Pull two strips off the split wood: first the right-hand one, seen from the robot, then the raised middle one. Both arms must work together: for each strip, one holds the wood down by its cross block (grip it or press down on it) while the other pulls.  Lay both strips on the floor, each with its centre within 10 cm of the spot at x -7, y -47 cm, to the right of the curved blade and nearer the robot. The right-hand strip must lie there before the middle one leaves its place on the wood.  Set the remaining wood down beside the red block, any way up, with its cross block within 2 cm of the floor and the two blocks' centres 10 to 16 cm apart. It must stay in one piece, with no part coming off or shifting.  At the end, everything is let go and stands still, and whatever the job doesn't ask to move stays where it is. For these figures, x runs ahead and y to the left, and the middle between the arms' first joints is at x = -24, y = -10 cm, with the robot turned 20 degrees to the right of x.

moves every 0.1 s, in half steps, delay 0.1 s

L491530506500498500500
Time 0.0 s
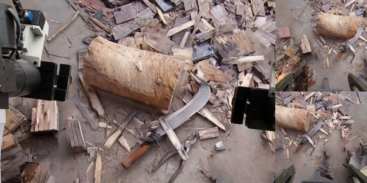C566 R557626300505587548599501487093 L454627317508588546599500485093

L481558509500496502500
L467598518503494504500
L456612528511492504500
L450616539517492505500
L448614549521494507500
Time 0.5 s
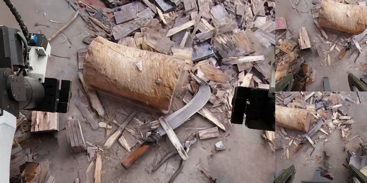C566 R557626300505587548599501487093 L451645316506592539599498488093

L447610560524496508500
L448610562526496508500
L448612564524496508500
L446618566522496508500
L446620566522496508500
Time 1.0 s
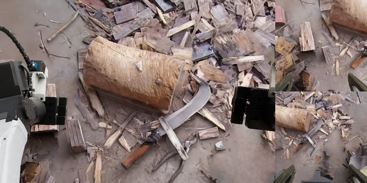C566 R557626300505587548599501487093 L440677319501591540600501496093

L444620566524494510500
L442618565524494510500
L438616567524494512500
L440604567524494512500
L442596565524496512500
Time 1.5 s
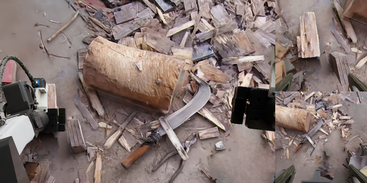C566 R557626300505587548599501487093 L432708324497591540600502502093

L447576560524496512500
L452564555522496512500
L461546547520498511500
L467534542518498509500
L470518540515498508500
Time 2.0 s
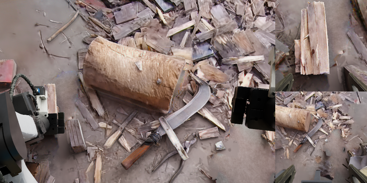C566 R557626300505587548599501487093 L425727329493589544600505505093

L474508537514500508500
L479498532511500506500
L484496523509500505500
L487496516507500505500
L490498514
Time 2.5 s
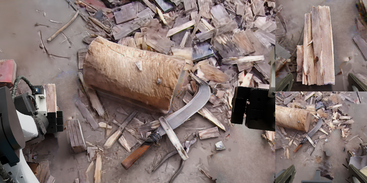C566 R557626300505587548599501487093 L423729332491587549600507506093

L492500512
L493502509
L493500507
L495498507
L495496507
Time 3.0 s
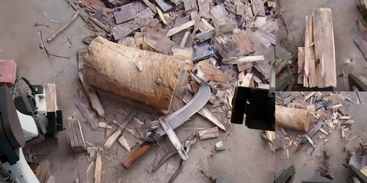C566 R557626300505587548599501487093 L422729333490586550599508506093

hold
hold
hold
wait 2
L495514495
L491526493
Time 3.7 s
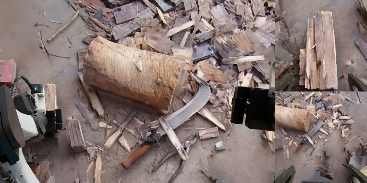C566 R557626300505587548599501487093 L421729334489586551599509506093

L493536493
L498536500
L501532506
L500530510
L500518510
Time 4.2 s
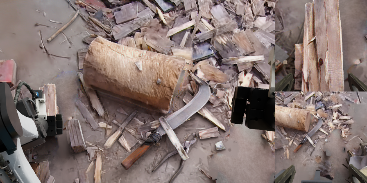C566 R557626300505587548599501487093 L420737331489587548599509507093

L493508509
L488500510
L483502509
L486506502
L492506499
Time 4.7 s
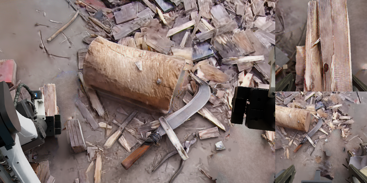C566 R557626300505587548599501487093 L418739333489586550599509507093

L494504501499502496500
L496506499499500494500
L498512498499498492500
L500516498500498490500
L500516498499498492500
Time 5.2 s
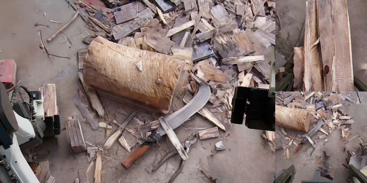C566 R557626300505587548599501487093 L418741333493586551600505506093

L502510498501498492500
L502504498500498490500
L501502496499498492500
L501502496499498494500
L502502498
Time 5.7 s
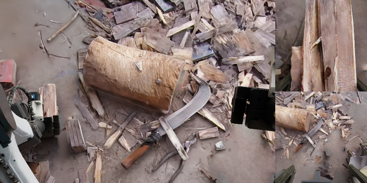C566 R557626300505587548599501487093 L418742333496586551600501506093

L504502497
hold
hold
hold
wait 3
L502502500500500498495
